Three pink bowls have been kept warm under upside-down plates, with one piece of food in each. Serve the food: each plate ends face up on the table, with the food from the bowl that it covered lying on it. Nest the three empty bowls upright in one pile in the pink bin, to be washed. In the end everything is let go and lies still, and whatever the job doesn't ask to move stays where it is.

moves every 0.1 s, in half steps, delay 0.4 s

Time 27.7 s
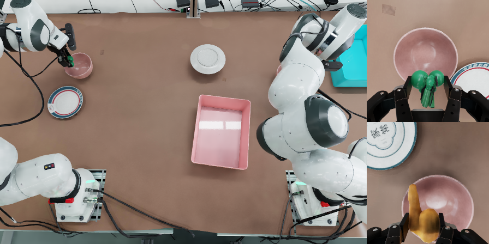C572 R633726389500600501400500501045e570633287 L351729403496600500529501404060e364601301

R539496427498472500490 L505478458505502492490
R544498421498470502490 L503478454505500492490
R546502417498468502490 L501478452505500492490
R539502429498472500490 L503478460505502492490
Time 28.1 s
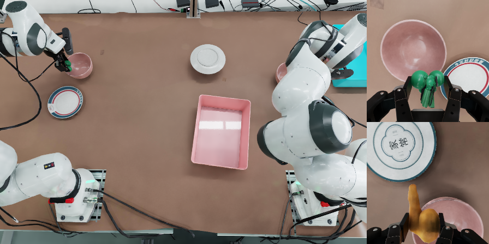C572 R640727379500600501401500487045e570631284 L349729396496600498529499404060e365599297

R541512425496472500490 L501478458505502492490
R542520423496468500490 L499480454505502492490
R535518434496472500490 L501480462505502492490
R532534438498470502490 L497480458504500494490
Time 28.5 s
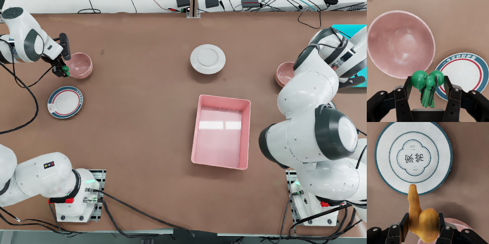C572 R647728368500600501404501470045e570628280 L348729388497600497530499405060e366596292

R530550442498468502490 L495480454504500494490
R521546455500472502490 L497480464506500494490
R517564463500472502490 L495482460507502492490
R516574473502470504490 L493486455506502494490
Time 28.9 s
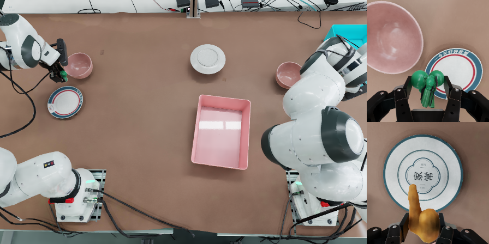C572 R652730360501600500409501459045e571626279 L346730382497600497530498405060e367594288

R515566481502474504490 L495484464504502494490
R513560489502484504490 L495492460504500494490
R508552497502494504490 L493498459506500494490
R504542502 L493510459506500494490
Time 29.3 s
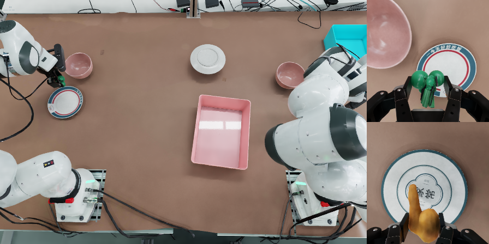C572 R656738353502600499417501445045e573624280 L345730376497600497530498405060e368593284

R502534506 L491520457506500494490
R501522510 L493528463506500494490
R499514514 L494534470506500494490
R499508516 L494540477504500494490
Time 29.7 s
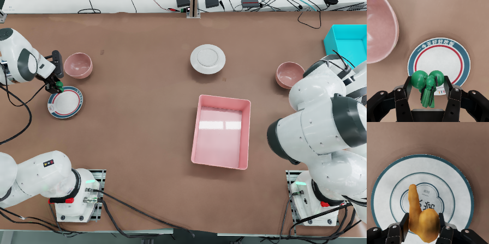C572 R657748350501600498421500438045e575624285 L343733368497600497531498405060e369592282

R501504514 L493548485504500494490
R501504514 L494552498
R501504512 L493554508
R501500512504500502523 L493544512
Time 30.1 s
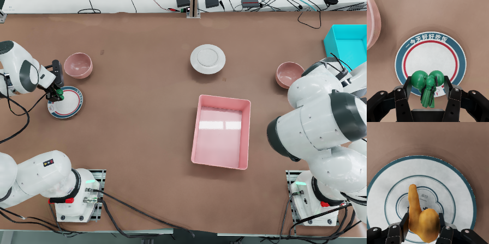C572 R657750350501600498421499438045e575624287 L342739362498600498531499405060e368592281

R499498510504500502523 L493534516
R497476508504500502523 L491520515
R498458504502500502518 L489508517
R498428502500494502505 L487500519
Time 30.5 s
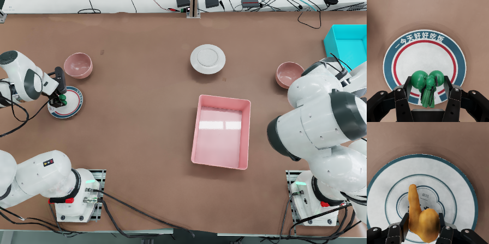C572 R658751350502600498422500438045e576624288 L342747359499600499532499405060e365594286

R494408496496488504500 L487496519
R489410489494488504500 L487494519
R480414501492486503500 L487494519
R475420512490484503500 L487496519
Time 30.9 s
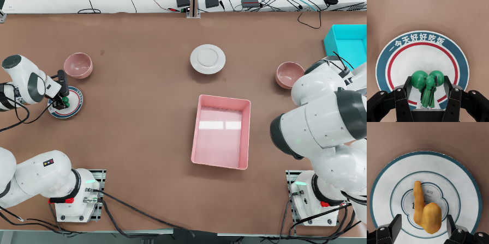C572 R658748352501600501421501438068e577622287 L343751358500600499533499406060e363595289

R467440536488482503472 L489494517502504502516
R462454559488482501472 L491496511500502500516
R461470571488482501473 L496478506500500500516
R462482578486484501488 L500460502498500500511
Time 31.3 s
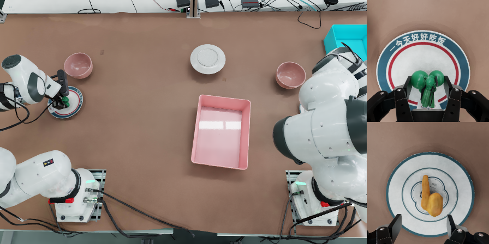C572 R658736354499600500426500433068e577619282 L342751359500600499533499405060e363595289

R467490576486486503500 L502430500500500500500
R469492570486486503500 L504404496502500500500
R476490556488490503500 L507398492
R472490558486488503500 L524398502506498500500
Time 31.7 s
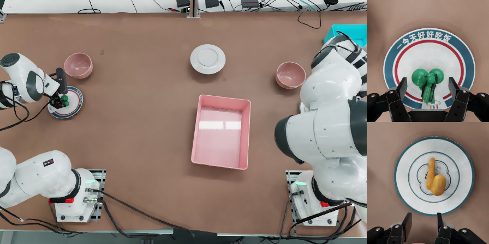C572 R652730365498600498434498425040e578618284 L340749361499600500532501405075e364595288

R468490562486486503500 L541406513508496499500
R461490569486484503500 L562430532510496499464
R461490575484484503500 L577452546510496499464
R461490575484482501500 L584472556508494497465
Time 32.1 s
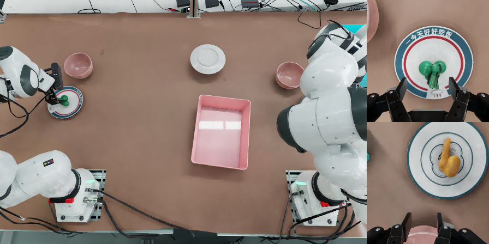C572 R649729376497600496440495420040e581619291 L338738363497600502531502405076e367592282

R463492576484482501500e540508561 L586482564508494497481
R463492574484484501500e540512561 L579486572510492499500
R463494572482484501500 L575492577510494499500
R471494544484490499500 L554498558506494498500
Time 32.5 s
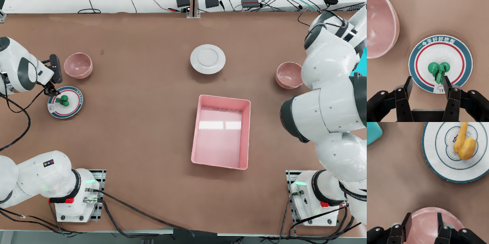C572 R643729389495600494448492415040e585620299 L345730370495600507530508405043e371590277

R475500536484490499500 L548506554506496498500
R478506527484492497500 L541510551504496500500
R478514523482490495500 L541510549506496500500
R485516511482492493500 L537508541
